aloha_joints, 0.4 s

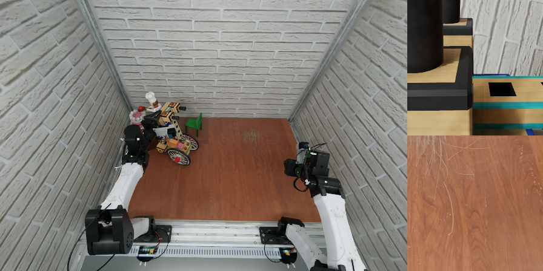R joints -9 48 52 -48 -1 0, 258 -342 213, 70 -10 -71, -14 -99 0, 50. L joints 2 71 51 21 23 77, 417 255 337, 93 -36 1, -7 -21 -98, 63. Camera -115 67 889, 62 0 -79, 1 -100 1
[0.041, 1.235, 0.892, 0.366, 0.407, 1.350, 0.68, -0.149, 0.838, 0.904, -0.836, -0.012, -0.007, 0.54]

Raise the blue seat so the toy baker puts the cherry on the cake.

[0.055, 1.238, 0.902, 0.341, 0.428, 1.311, 0.24, -0.149, 0.838, 0.904, -0.836, -0.012, -0.007, 0.54]
